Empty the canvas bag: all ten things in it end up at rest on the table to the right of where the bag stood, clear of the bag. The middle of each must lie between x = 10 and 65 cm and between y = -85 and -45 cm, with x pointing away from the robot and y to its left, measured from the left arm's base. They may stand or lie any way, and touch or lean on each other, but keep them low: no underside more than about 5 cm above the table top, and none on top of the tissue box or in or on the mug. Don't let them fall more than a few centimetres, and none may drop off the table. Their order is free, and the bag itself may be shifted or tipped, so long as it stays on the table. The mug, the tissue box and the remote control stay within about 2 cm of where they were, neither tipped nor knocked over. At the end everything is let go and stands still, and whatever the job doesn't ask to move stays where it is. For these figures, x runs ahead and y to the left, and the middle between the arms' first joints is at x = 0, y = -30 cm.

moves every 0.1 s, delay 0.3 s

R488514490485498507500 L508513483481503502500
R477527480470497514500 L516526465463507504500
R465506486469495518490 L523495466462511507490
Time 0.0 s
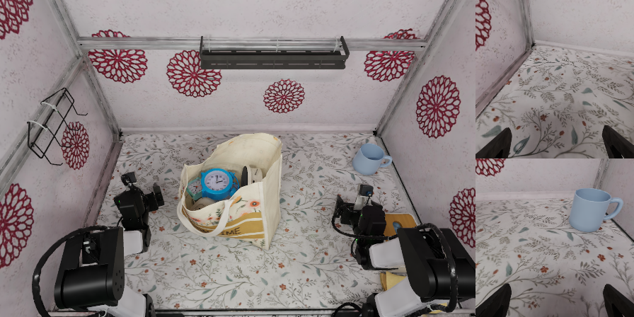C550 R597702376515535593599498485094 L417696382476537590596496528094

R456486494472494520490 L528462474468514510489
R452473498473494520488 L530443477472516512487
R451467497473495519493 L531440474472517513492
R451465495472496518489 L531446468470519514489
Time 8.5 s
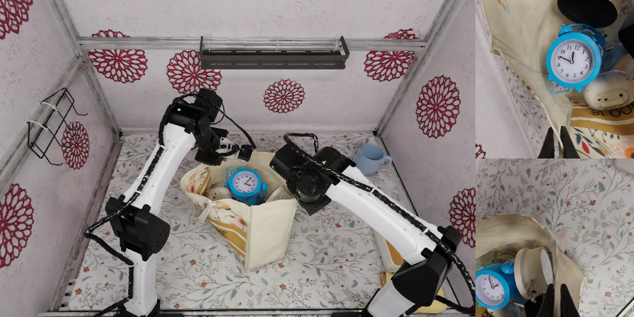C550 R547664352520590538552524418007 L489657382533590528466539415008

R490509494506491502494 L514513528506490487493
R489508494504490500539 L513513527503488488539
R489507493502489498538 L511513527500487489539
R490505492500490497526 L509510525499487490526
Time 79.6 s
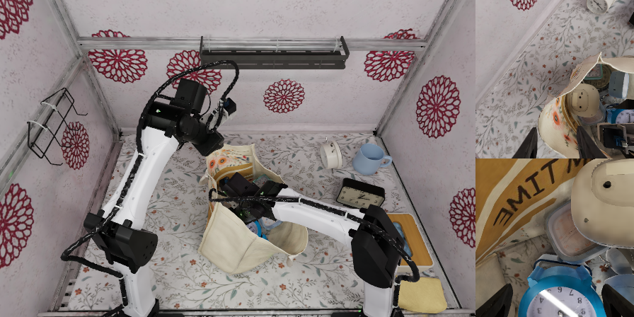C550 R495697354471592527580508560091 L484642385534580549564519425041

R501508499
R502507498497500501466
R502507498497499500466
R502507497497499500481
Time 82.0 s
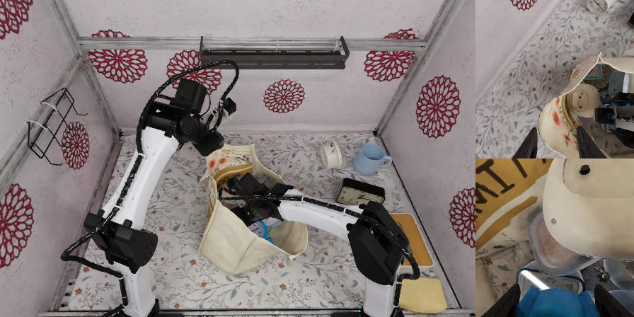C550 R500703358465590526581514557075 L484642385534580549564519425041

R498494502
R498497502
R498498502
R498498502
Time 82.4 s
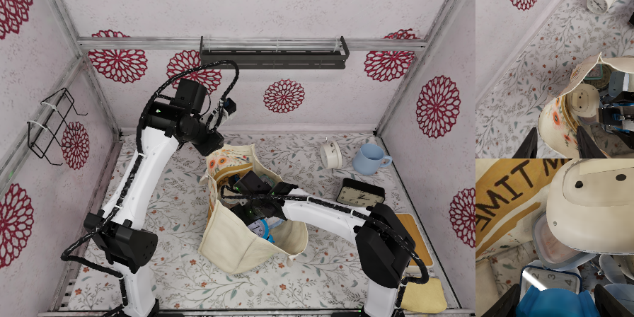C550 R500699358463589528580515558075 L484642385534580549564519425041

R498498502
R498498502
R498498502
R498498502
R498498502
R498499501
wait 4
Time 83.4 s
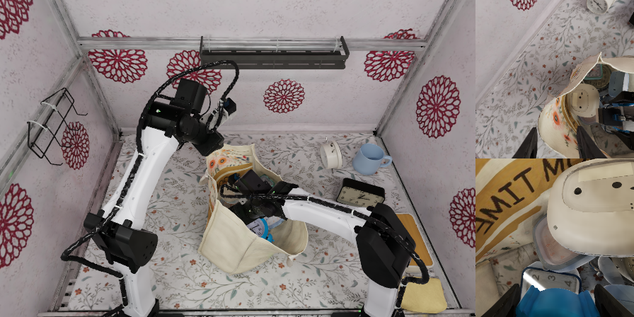C550 R499698359463588529580514558075 L484642385534580549564519425041

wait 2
R492485508507497509490
R484469516514494518490
R490468510518490518490
R499472501519488514490
R505480490516488507490
R507487485514488502490
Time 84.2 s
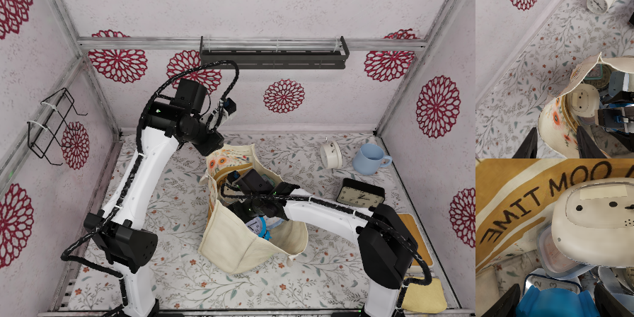C550 R497695361456583534578516561075 L484642385534580549564519425041

R507482486510490500490
R508477488508493499490
R507472489505495498490
R510472488501497497490
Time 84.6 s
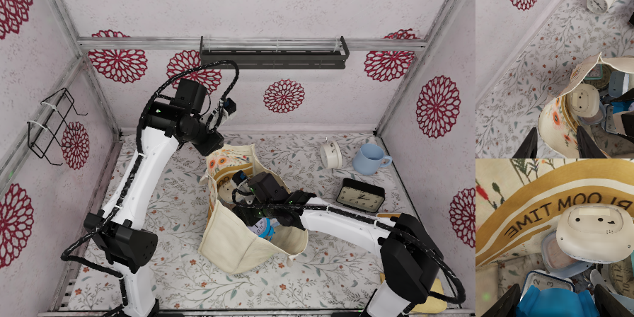C550 R500689360448575541571511570075 L484642385534580549564519425041

R512467489498499495490
R514461488495501494490
R517452488493503493490
R521447487491505492490
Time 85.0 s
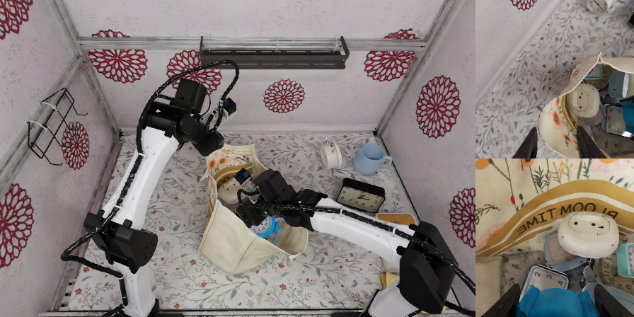C550 R502681358447573542568507573075 L484642385534580549564519425041

R523439489491505491490
R523438490491504491490
R513429505501500496490
R507423520510496500490
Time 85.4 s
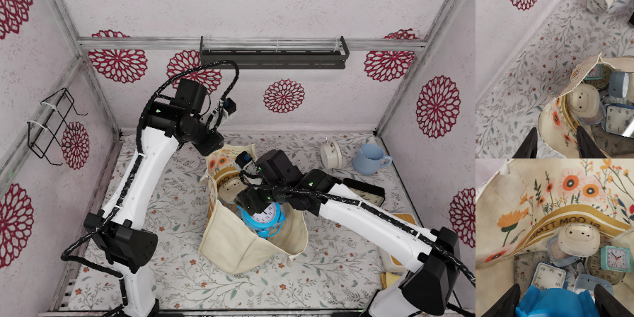C550 R503659357449575542569506572075 L484642385534580549564519425041

R523432526521493500490
R539443527528491499490
R567494514520494489490
R580522504515496486490
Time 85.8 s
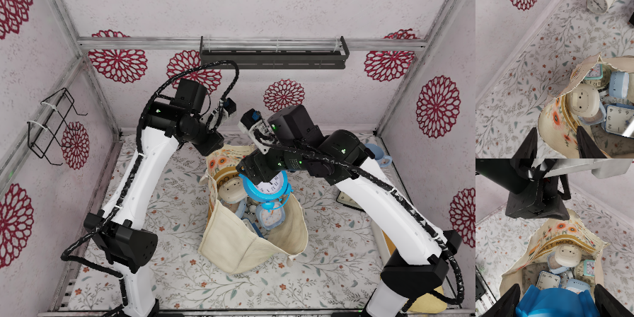C550 R505626361444566551569502573075 L484642385534580549564519425041

R581540497505501486490
R573543498499504488490
R561543505492509492490
R557552508485512494490
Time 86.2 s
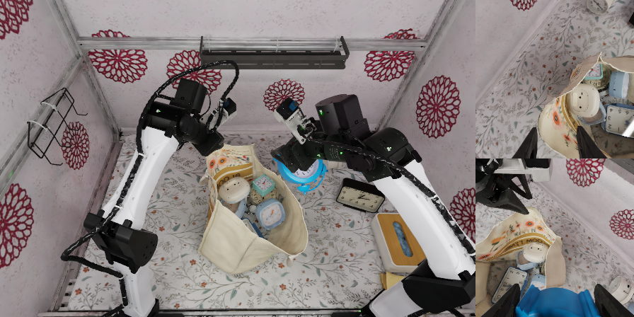C550 R530625366452563561568483571075 L484642385534580549564519425041

R552555512481515497490
R550555512479516499490
R544560514481515501490
R540568516481515503490
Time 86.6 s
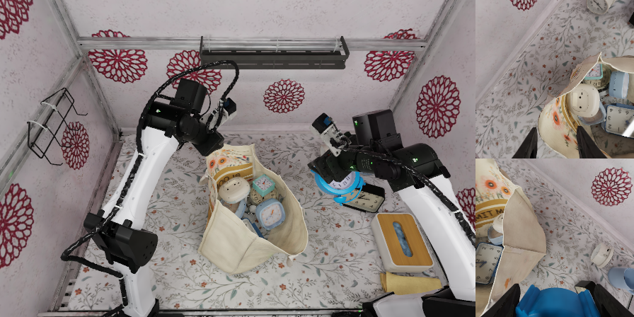C550 R554637368468572562576481562075 L484642385534580549564519425041

R534578514483513505490
R529577516488511507490
R522578515493509508490
R518577515496507508490
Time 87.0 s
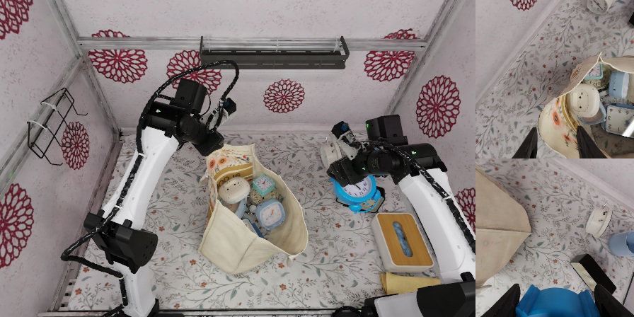C550 R571654372480583553587490549075 L484642385534580549564519425041

R512579509497505508490
R510581503497504508490
R505577491494502508490
R502572483491502507490
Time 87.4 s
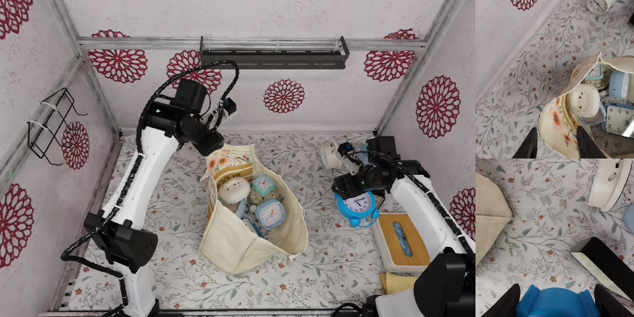C550 R581680374483588545592498539075 L484642385534580549564519425041

R498552488494501506490
R496537494497500505490
R496523498500500505490
R496518498500500504490
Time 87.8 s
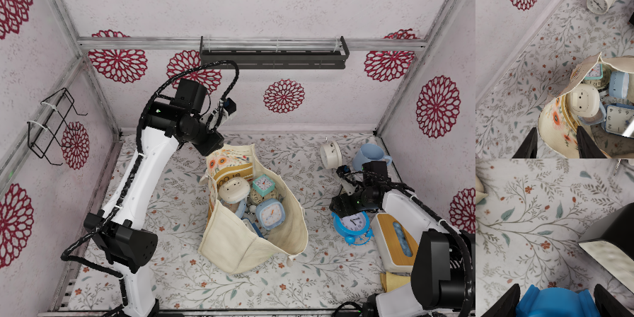C550 R584704370481591538594505535075 L484642385534580549564519425041

R496516495498500504490
R496515493496500504490
R496514491495500504490
R496514490495500504490
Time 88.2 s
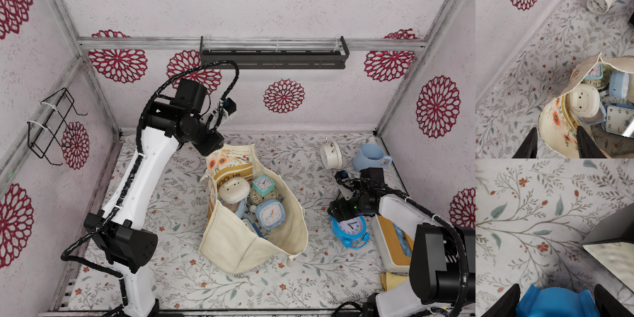C550 R584709371481590540594505535075 L484642385534580549564519425041

R496513489495500504490
R496513489495500504490
R496512490495500503490
R497508493497500503490
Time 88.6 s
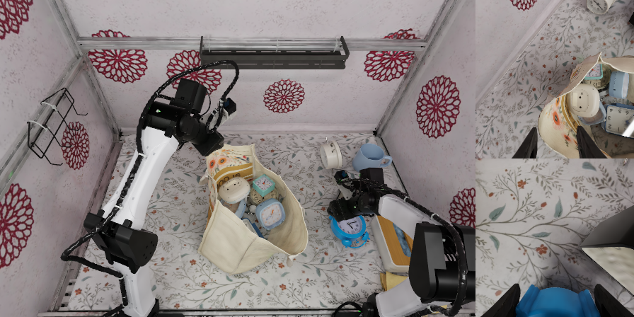C550 R584709371480589540593505535075 L484642385534580549564519425041

R498503496
R499501498
hold
hold
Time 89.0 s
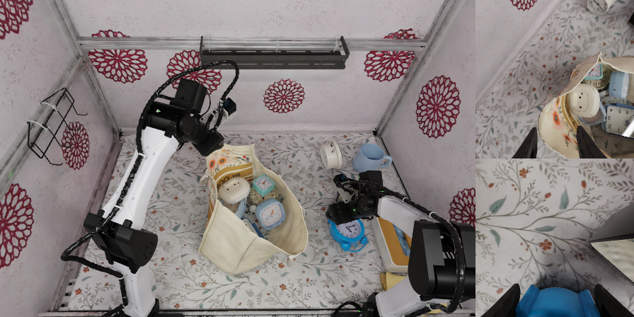C550 R584712369478590537593508535075 L484642385534580549564519425041

hold
hold
R500499500500500499519
R500499500500500499519
R500499500500500499515
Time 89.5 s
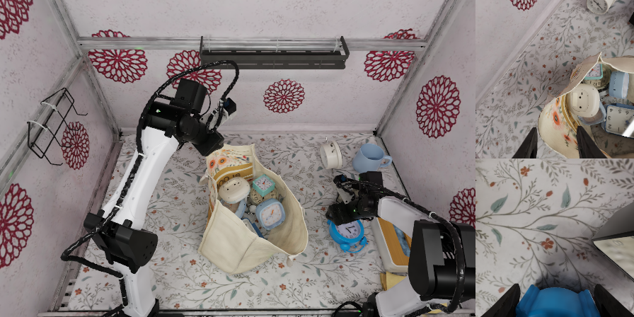C550 R583712368477590537593510535075 L484642385534580549564519425041

hold
hold
hold
R501487482494500500500
